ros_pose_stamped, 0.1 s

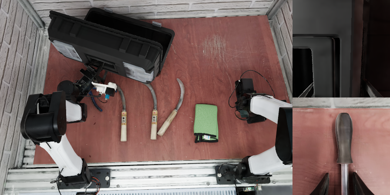R 242 -431 14, 2 -68 -73, -100 -2 -1, 39. L 431 220 146, 77 -64 5, 4 -3 -100, 68. Camera 10 50 915, 33 1 -94, -3 -100 -2
right_pose: {position: {x: 0.2422, y: -0.4309, z: 0.0137}, orientation: {x: 0.664, y: -0.653, z: 0.266, w: 0.251}}
right_gripper: {position: 0.0388}
left_pose: {position: {x: 0.4313, y: 0.2200, z: 0.1465}, orientation: {x: -0.291, y: 0.623, z: -0.657, w: 0.309}}
left_gripper: {position: 0.0683}

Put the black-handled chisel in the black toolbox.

right_pose: {position: {x: 0.2327, y: -0.4254, z: -0.0009}, orientation: {x: 0.673, y: -0.655, z: 0.241, w: 0.246}}
right_gripper: {position: 0.0000}
left_pose: {position: {x: 0.4314, y: 0.2200, z: 0.1487}, orientation: {x: -0.282, y: 0.619, z: -0.661, w: 0.316}}
left_gripper: {position: 0.0339}
